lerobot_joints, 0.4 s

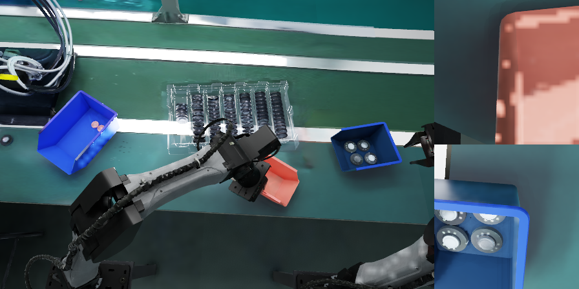R joints -32 110 100 -80 -12 42, 323 -473 141, 10 18 -98, -96 -25 -14, 39. L joints -54 124 97 -46 21 -116, 234 -113 59, -13 -43 -89, 86 -50 11, 3. Camera 55 -9 803, 38 2 -93, 5 -100 0
{"right_j1.pos": -32.2, "right_j2.pos": 110.3, "right_j3.pos": 99.7, "right_j4.pos": -80.2, "right_j5.pos": -11.9, "right_j6.pos": 42.4, "right_grip.pos": 42, "left_j1.pos": -53.8, "left_j2.pos": 123.6, "left_j3.pos": 96.8, "left_j4.pos": -46.4, "left_j5.pos": 21.0, "left_j6.pos": -115.6, "left_grip.pos": 3}

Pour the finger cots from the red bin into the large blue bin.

{"right_j1.pos": -32.5, "right_j2.pos": 110.6, "right_j3.pos": 99.8, "right_j4.pos": -81.5, "right_j5.pos": -12.3, "right_j6.pos": 42.8, "right_grip.pos": 42, "left_j1.pos": -53.1, "left_j2.pos": 124.0, "left_j3.pos": 96.4, "left_j4.pos": -44.1, "left_j5.pos": 24.2, "left_j6.pos": -115.0, "left_grip.pos": 0}
